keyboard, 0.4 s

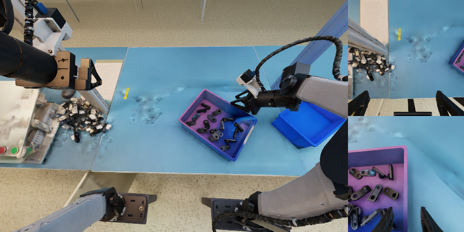R 237 472 325, -60 67 44, 64 7 76, 39. L -237 246 234, 2 88 48, 100 1 -6, 93. Camera 566, -3 88 48, 100 3 0

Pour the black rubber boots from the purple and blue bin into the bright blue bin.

-
